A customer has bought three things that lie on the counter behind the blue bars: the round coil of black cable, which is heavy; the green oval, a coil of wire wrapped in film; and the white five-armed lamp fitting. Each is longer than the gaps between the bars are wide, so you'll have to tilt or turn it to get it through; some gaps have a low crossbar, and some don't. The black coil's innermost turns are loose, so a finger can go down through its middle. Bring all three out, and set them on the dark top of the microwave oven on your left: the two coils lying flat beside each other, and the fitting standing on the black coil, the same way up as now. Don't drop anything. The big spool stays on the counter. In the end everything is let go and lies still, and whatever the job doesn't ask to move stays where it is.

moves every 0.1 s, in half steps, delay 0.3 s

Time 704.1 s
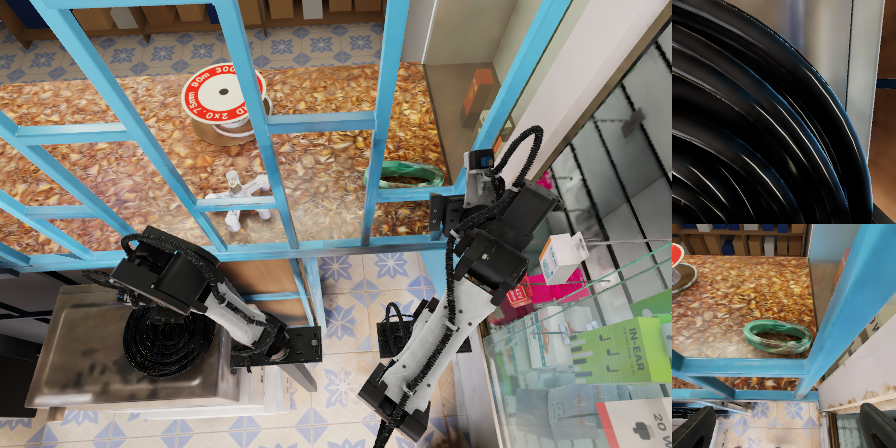C562 R556651342494555583600498509094 L390745318475596511496488599075

L542540443471490482490
L542538443473490482490
L542536443475490482490
L542536443475490482490
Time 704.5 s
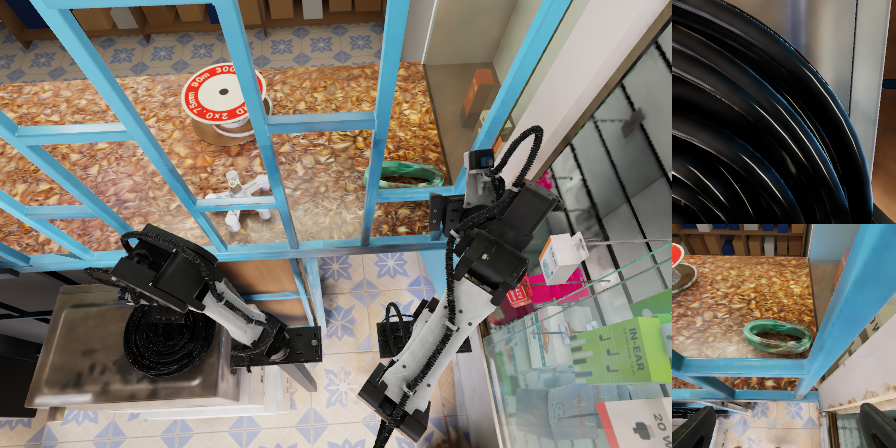C562 R556651342494555583600498509094 L390746318475597508496491599075

L542536443475490482490
L542536443475490482490
L542536443475490482490
L542536443475490482490
L542534443475490482515
L542536443475490482515
L542536443475490482514
L545532449477492481500
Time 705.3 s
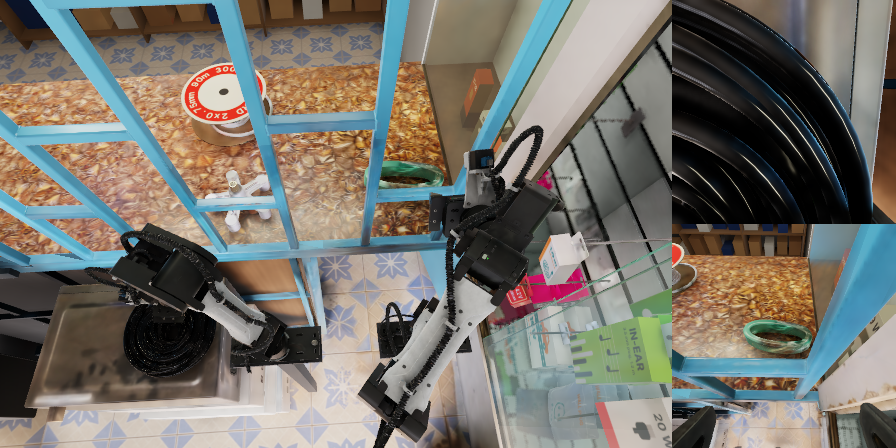C562 R556651342494555583600498509094 L390746318475597508496491600075

L548528456479494481500
L546528457481494481500
L546528457481494481500
L546516459481496483500
